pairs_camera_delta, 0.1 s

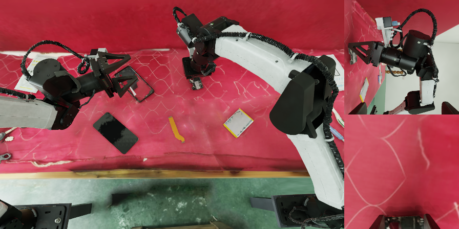R 85 -152 655, -4 17 99, 98 -17 7, 42. L -120 -131 490, 90 -41 16, -4 -46 -89, 79. Camera 554, 1 -41 -91

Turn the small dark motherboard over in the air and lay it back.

R: position x=-6 y=-33 z=-63 rotation rx=+5.2 ry=-6.0 rz=+3.2 grip=-6 | L: position x=-1 y=+0 z=+2 rotation rx=-0.3 ry=-0.1 rz=+0.0 grip=+1
